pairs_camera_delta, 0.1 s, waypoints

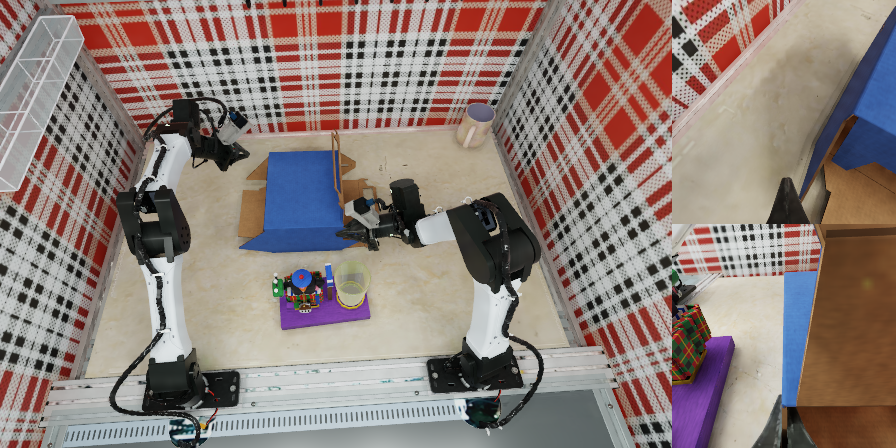R 11 23 900, -97 17 19, -5 -84 54, 2. L -252 -193 1008, 61 -1 79, 57 70 -43, 0. Camera 874, 0 -52 -86

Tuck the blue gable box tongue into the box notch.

R: position x=+0 y=+0 z=+0 rotation rx=+0.7 ry=-0.1 rz=-0.1 grip=-2 | L: position x=+7 y=+1 z=+37 rotation rx=+0.6 ry=+0.6 rz=-1.2
